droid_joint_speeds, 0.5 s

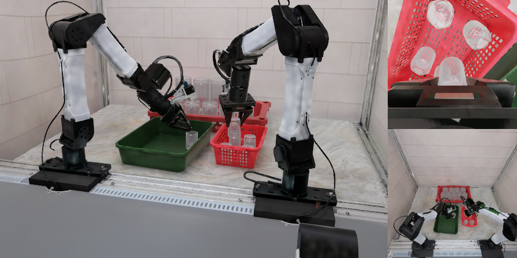R joints 37 90 65 -51 2 9, 264 -114 113, 21 11 -97, -46 89 0, 40. L joints -30 90 41 -1 31 30, 277 45 88, 22 -73 -65, 95 30 -2, 59. Camera -870 -264 489, 92 23 -33, 24 -97 0

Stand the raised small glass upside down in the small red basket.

[0.00, 0.14, -0.29, 0.42, -0.01, -0.01, 0.69, -0.07, 0.29, -0.08, 0.38, -0.05, -0.06, 0.37]
